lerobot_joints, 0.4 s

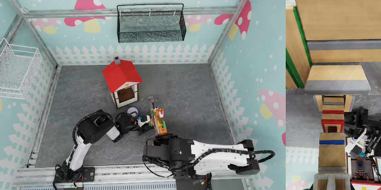R joints 84 65 67 -84 42 -107, 130 -136 225, 67 4 -74, -12 99 -6, 31. L joints -47 129 45 72 36 7, 254 -112 35, 11 -98 -17, -99 -12 0, 30. Camera -105 -27 986, 51 -3 -86, -3 -100 2
{"right_j1.pos": 84.4, "right_j2.pos": 65.0, "right_j3.pos": 66.8, "right_j4.pos": -83.5, "right_j5.pos": 42.2, "right_j6.pos": -106.8, "right_grip.pos": 33, "left_j1.pos": -47.3, "left_j2.pos": 129.3, "left_j3.pos": 45.3, "left_j4.pos": 72.0, "left_j5.pos": 35.6, "left_j6.pos": 7.4, "left_grip.pos": 32}

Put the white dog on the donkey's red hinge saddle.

{"right_j1.pos": 86.8, "right_j2.pos": 61.6, "right_j3.pos": 62.3, "right_j4.pos": -83.6, "right_j5.pos": 42.8, "right_j6.pos": -104.2, "right_grip.pos": 0, "left_j1.pos": -47.3, "left_j2.pos": 129.1, "left_j3.pos": 45.3, "left_j4.pos": 70.4, "left_j5.pos": 35.7, "left_j6.pos": 7.3, "left_grip.pos": 0}
